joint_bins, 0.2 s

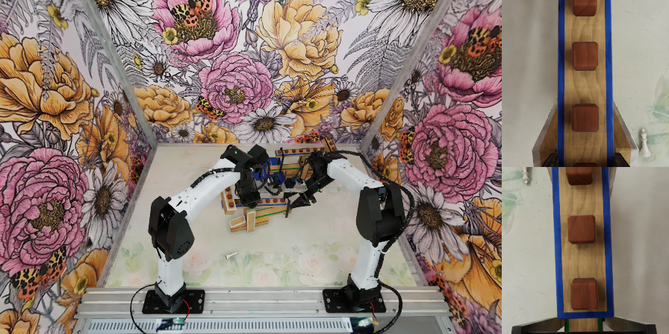R joints 13 112 88 -69 -46 -91, 323 -108 118, -19 69 -70, 97 23 -4, 47. L joints -40 110 108 -80 7 35, 286 42 176, 3 -18 -98, -97 -25 2, 31. Camera -124 54 866, 64 -1 -77, -1 -100 1

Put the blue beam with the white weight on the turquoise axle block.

133 127 127 133 128 134 4 128 128 128 128 128 128 0
